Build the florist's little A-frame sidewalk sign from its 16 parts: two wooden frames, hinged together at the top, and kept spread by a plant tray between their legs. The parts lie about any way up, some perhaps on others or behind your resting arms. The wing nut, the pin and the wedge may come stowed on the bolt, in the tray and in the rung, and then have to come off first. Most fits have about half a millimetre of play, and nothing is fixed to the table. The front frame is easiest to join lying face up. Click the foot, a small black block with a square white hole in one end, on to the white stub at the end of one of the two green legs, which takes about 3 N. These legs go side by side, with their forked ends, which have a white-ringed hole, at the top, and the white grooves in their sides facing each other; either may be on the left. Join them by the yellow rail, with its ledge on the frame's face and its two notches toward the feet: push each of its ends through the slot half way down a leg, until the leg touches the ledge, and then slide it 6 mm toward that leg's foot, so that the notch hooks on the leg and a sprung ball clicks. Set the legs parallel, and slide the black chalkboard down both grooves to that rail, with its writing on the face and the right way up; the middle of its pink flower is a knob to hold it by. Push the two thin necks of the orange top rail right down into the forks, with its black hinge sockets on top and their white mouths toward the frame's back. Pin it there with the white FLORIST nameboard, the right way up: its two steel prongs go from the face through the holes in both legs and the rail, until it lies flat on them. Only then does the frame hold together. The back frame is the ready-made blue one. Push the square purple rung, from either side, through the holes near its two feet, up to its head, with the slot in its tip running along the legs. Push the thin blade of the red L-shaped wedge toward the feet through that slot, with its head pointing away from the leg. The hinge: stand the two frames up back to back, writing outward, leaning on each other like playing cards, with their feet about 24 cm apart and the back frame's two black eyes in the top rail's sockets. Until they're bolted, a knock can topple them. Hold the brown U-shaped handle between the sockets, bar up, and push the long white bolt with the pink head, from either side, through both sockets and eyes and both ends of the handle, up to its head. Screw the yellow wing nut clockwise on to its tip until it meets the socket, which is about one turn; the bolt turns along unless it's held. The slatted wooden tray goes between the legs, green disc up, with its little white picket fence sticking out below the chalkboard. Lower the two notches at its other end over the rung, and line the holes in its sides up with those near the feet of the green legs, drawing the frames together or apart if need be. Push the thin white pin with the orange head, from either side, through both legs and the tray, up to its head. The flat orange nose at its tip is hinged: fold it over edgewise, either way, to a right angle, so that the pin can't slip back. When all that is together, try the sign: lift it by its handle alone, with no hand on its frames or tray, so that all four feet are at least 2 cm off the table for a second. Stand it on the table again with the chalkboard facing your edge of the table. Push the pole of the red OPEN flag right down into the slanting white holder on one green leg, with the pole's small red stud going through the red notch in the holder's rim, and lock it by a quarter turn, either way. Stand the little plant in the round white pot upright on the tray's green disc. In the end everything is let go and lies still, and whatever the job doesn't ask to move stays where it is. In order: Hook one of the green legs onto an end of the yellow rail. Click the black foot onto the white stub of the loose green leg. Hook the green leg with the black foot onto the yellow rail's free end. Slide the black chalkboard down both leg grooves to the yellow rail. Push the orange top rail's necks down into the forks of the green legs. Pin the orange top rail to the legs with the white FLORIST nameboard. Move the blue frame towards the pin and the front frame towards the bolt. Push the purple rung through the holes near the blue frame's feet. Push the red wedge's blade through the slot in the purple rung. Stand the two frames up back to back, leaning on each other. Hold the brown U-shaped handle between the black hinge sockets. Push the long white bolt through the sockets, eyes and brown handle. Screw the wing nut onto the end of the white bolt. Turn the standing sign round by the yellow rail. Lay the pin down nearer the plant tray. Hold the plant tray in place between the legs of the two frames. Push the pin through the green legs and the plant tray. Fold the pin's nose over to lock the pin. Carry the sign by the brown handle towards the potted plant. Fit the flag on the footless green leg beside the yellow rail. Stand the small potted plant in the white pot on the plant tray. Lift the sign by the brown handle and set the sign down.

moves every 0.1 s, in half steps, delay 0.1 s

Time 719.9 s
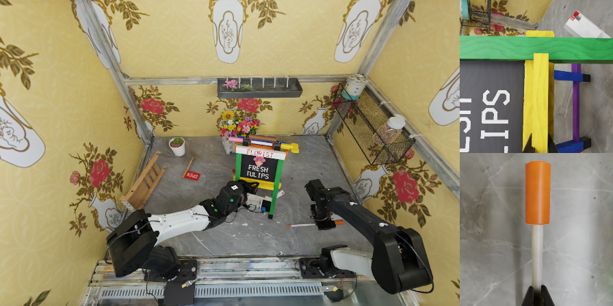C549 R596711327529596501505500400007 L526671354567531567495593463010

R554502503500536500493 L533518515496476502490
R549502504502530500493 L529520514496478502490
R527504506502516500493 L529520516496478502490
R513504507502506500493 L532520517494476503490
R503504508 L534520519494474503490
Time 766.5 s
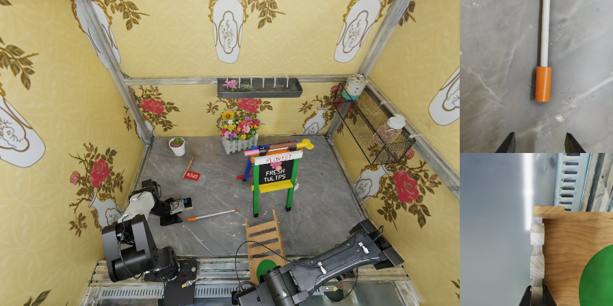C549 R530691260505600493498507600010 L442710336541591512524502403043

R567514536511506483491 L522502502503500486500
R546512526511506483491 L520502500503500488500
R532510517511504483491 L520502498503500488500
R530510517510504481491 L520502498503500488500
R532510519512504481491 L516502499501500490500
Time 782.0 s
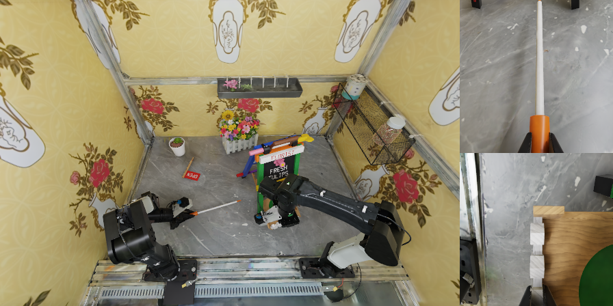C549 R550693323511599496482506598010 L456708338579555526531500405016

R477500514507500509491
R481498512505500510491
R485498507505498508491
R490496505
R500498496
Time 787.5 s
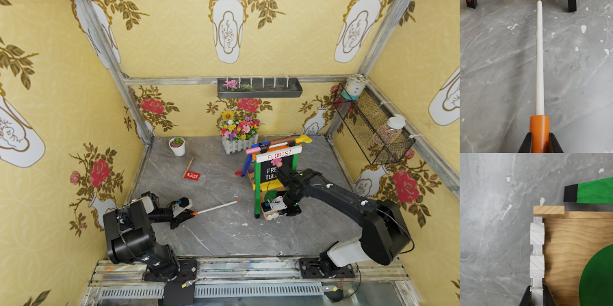C549 R550701335479597491475503597010 L455708338579555526531500405016

R496502500500498518491
R496502500501498514491
R496504500501500514491
R496506500501500512491
R496508500501500512491
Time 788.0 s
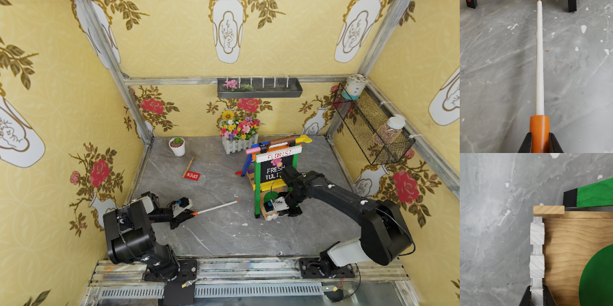C549 R550703335471595490474502597010 L455708338579555526531500405016

R498508498501500508491
R498508498501500508491
R498504498
R498500496
R498498496
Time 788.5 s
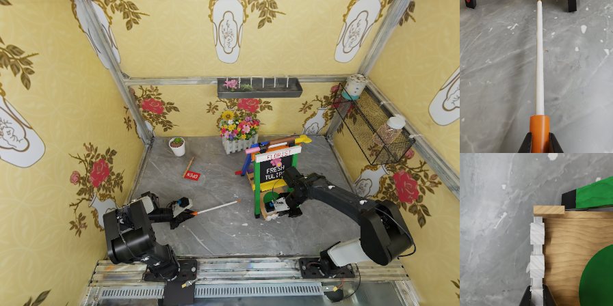C549 R550705335466594490474500597010 L455708338579555526531500405016

R500498496
R500498496
R499498494
R500498496
R500496496
R500496496
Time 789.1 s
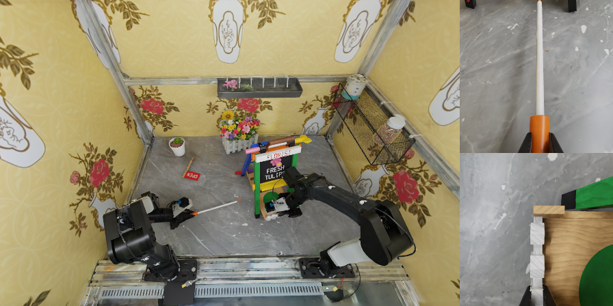C549 R550706335465593490474500597010 L455708338579555526531500405016

R500496496
R500496498
hold
hold
R502498500500502500509
hold
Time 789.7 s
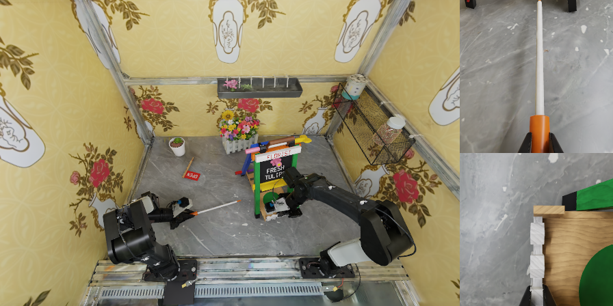C549 R550705335465593490474500597010 L455708338579555526531500405016

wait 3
R500504500
R502506500500500498500
R502508502
R502510502500500496500
R502512502
R504514504
R506516505499500492500
R506518505501500490500
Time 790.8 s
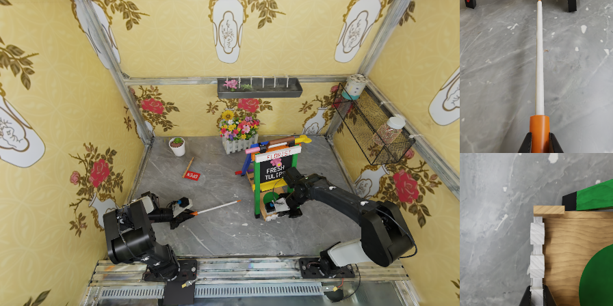C549 R550705335464593491474500597010 L455708338579555526531500405016

R505518506503500488500
R507518507503502484500
R507518507504502482500
R507516509504502482500
R507516509504502480500
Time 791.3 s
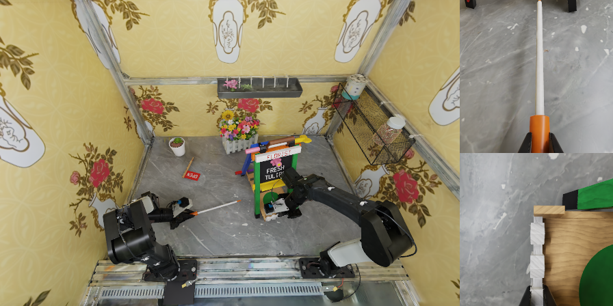C549 R550706335467594492474500597010 L455708338579555526531500405016

R507516511504502480500
R507514513504502480500
R507512513506502479500
R507510513504502482500
R507508513503504486500
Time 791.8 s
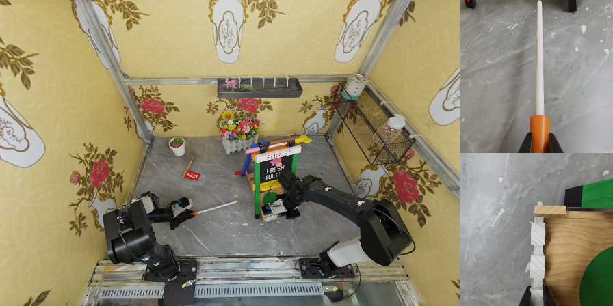C549 R550707335474596494473499596010 L455708338579555526531500405016

R507508513501504488500
R507506511501504490500
R507506511501504490500
R507506511503504492500
R505504512503504494500
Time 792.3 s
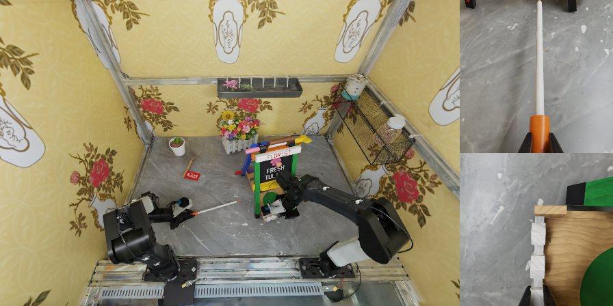C549 R550708335478597494473500596011 L455708338579555526531500405016

R505502510
R503500508
R503500506
R500498504
R500500504
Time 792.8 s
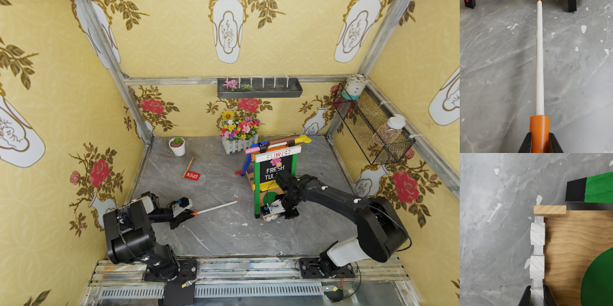C549 R550708336480598494473500596011 L455708338579555526531500405016

R498498504
R498498504
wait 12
R500500500502500502500
R500500500506500501500
R498500500508500503500
R498500502512500503500
R498502500514498505500
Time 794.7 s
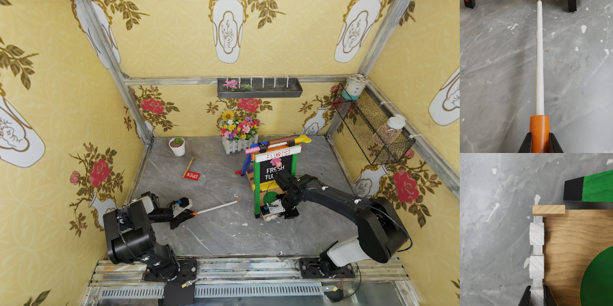C549 R550708336480598496475499597011 L455708338579555526531500405016

R498504502514498505500
R498504502514498505500
R498504502514498505500
R498502502512498505500
R496502502508498503500
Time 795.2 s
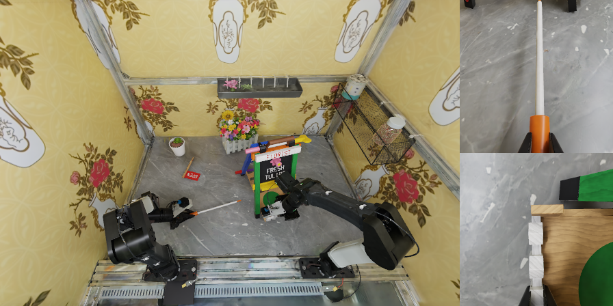C549 R550708336479598502475492596011 L455708338579555526531500405016

R496500500506498503500
R496500500506498503500
R498500502506498503500
hold
hold
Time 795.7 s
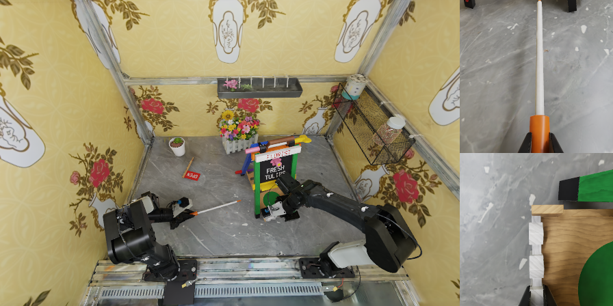C549 R550708336478597504475490596011 L455708338579555526531500405016

hold
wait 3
R498500502500498504500
R498498502499498508500
R496498502497496512500
R498498502497496516500
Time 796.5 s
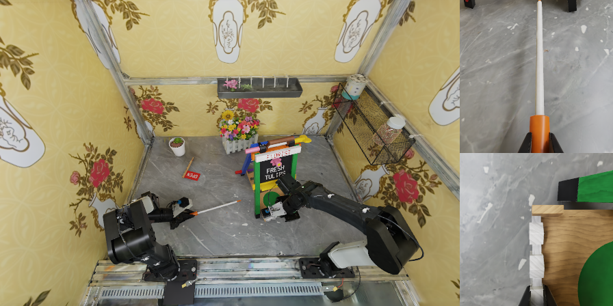C549 R550708336477597505474489596011 L455708338579555526531500405016

R496498500498496518500
R496496500496496520500
R494496501496496520500
R492496499496496520500
R494498495494496521500
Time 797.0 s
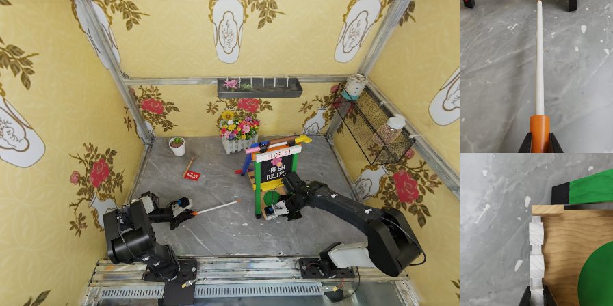C549 R551708337468595505475487596011 L455708338579555526531500405016

R493496493492496521500
R493496491492494521500
R493498489492494521500
R493498487490494521500
R493498487490494521500
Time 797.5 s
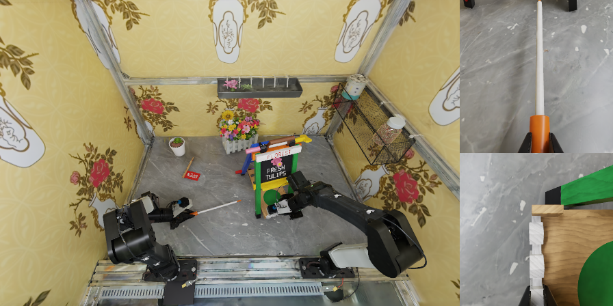C549 R551708338459591505475484596011 L455708338579555526531500405016

R493498485489494517500
R491498485491496513500
R491498485491496509500
R491500485491496509500
R491500485491496509500
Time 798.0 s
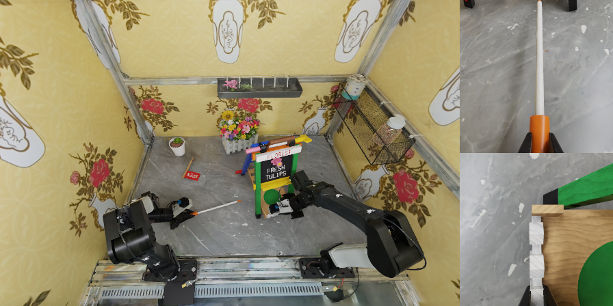C549 R551708339455589504476483596011 L455708338579555526531500405016

R493500485491496507500
R493500485491496507500
R495502486492496505500
R497504488494498503500
R499504492
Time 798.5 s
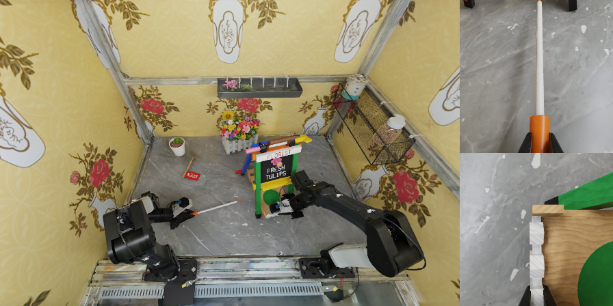C549 R550707338451587502476485596011 L455708338579555526531500405016

R499504492
R499502494
R500502496
hold
hold
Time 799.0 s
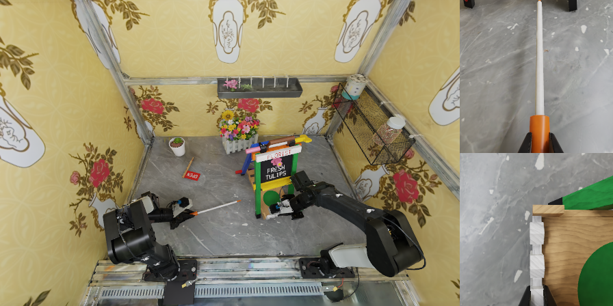C549 R550707337451587500475486596011 L455708338579555526531500405016

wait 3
R502502502 L507502491500502500490
L517506483498504498490
R502504500 L526510472496504498490
L533512467496504498490
R500504502 L533510469498504498490
R500502504 L530508473498502496490
R500500504 L519504484
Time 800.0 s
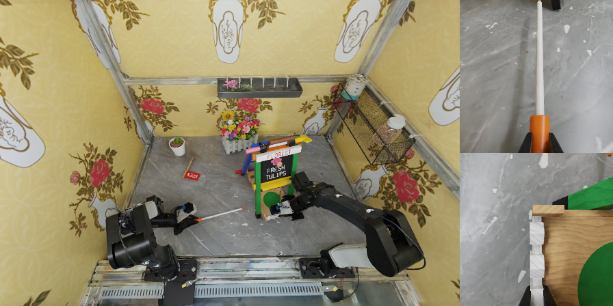C549 R550708336452587499475487596011 L460710332581555521528496404016

R500502504 L519502488500500496490
R500502504 L519500492
R500502504 L521500490500500496490
R500500504 L522496496
R499500506 L520494502
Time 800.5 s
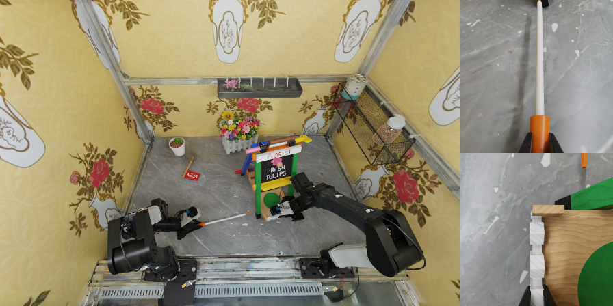C549 R551709335452588499475488596011 L465713327581556517525493403016

R498500504 L520494504
R500500504 L519494508503498494490
R500502502 L519492512503498494490
L515492513503496494490
L511490511503496494490
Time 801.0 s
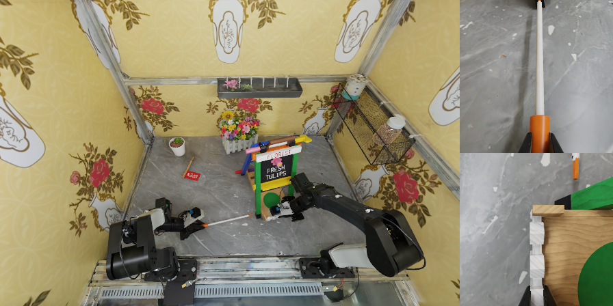C549 R551709336452587499475487596011 L468713327581556516524492403016

L507490509504496496490
L505490510504498496490
L505490508504498496490
L505490506506498495490
L505492506506500495490
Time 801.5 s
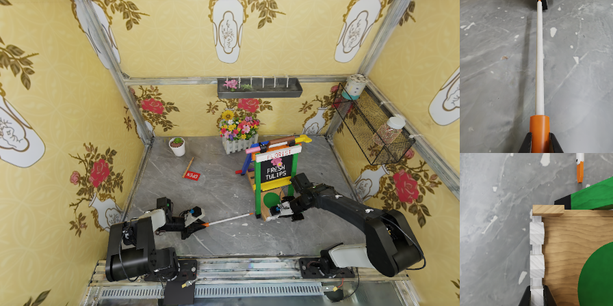C549 R550709336451587500475487596011 L469713327581556517526492404016

L504494504
hold
hold
hold
hold
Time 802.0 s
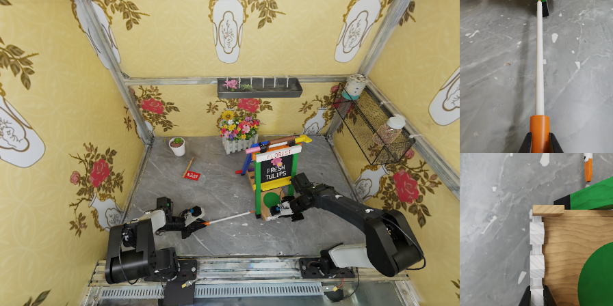C549 R550709336451587500475486596011 L469712328582554519526494404016

hold
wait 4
L502500500
R500500502 L504500500
L506500501
L508500501
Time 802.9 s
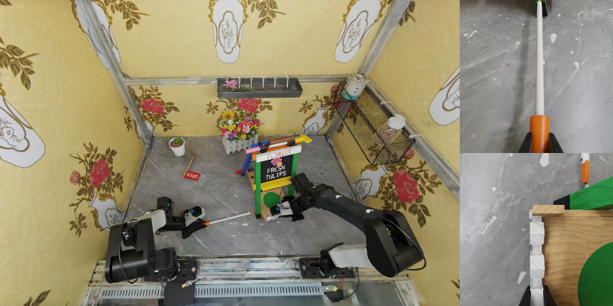C549 R550709336451587500475486596011 L470712328582554518525493403016

L508498503
L510498505
L509498507
L511500507
L509498509
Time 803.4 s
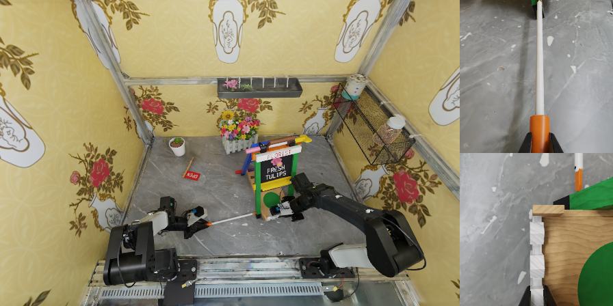C549 R551709336451587500475486596011 L472712327583554516524492403016

L509498511
L509498511
R496498500 L511498513
R494498501 L511496515
R496498500 L511490515508498499490
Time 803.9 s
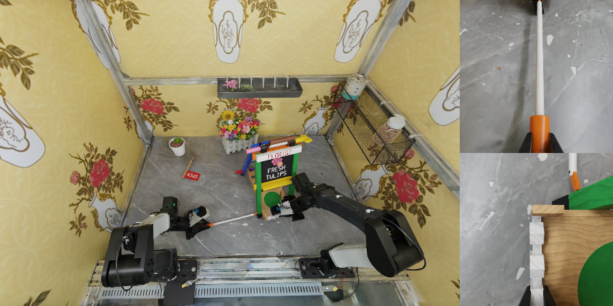C549 R551709336452588501476486596011 L474713327582556515525490404016

R496498500 L509488515508498497490
R496498500 L505486516510498497490
R496498500 L503486516510498495490
R496498500 L503488514510500495490
R496496500 L503488512508500495490
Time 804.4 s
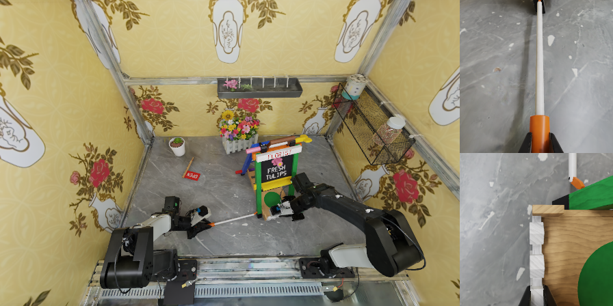C549 R551710336452588501476486596011 L475713327581556516526490404016

R496496500 L503490510508500497490
R496496500 L503492508
R496496500 L500494504
R498496500
hold
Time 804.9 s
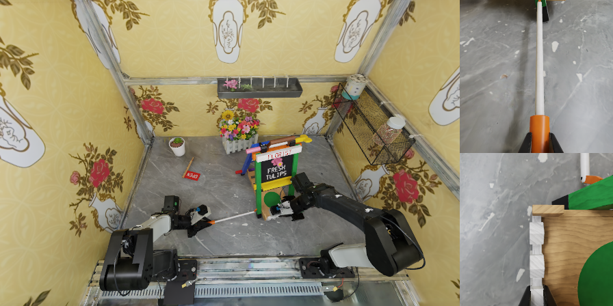C549 R551710336452588500476486596011 L475712329582554518526493404016

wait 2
L495504494
L493506493
L493508489
L489510487
L491514485496502502490
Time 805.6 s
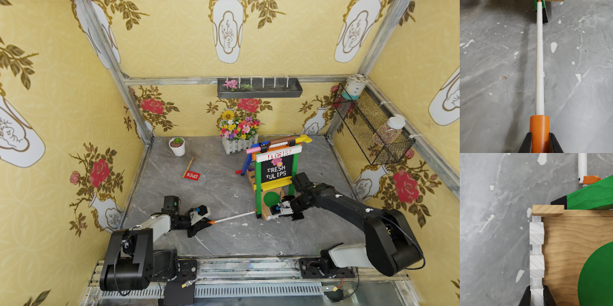C549 R551709336451587500476486596011 L475711329582553518525494403016

L492518483496504504490
L498522482495510506490
L503524484493512511490
L505524488493512511490
L505520494495512512490
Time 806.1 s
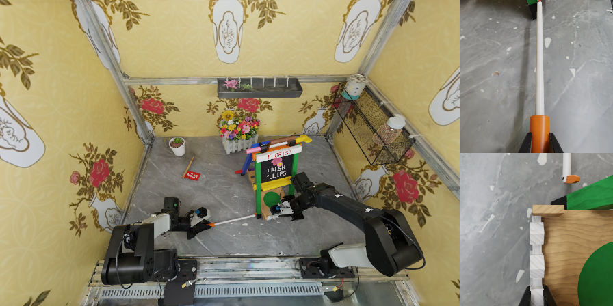C549 R551709336451587500476486596011 L475713327583554514521493403016

L504518502497508514490
L503516508501506514490
L503514510501502512490
L503514514501498512490
L503514514499498510490
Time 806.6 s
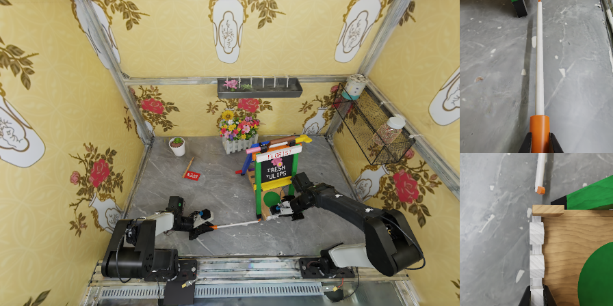C549 R551709336451587500476486596011 L478715325583555508515493401016

L503516514499496510490
L503518514499496510490
L503518512499496510490
L499518508497494510490
L495518506497494510490
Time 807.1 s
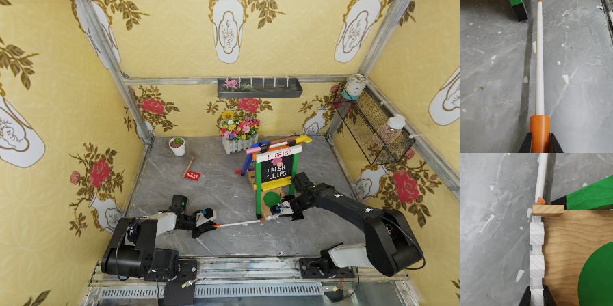C549 R551709336451587500476486596011 L480715327583555508514493401016

L490518505497494510490
L490518503497496510490
L490518501497496510490
L490518501497496510490
L492516501499496510490
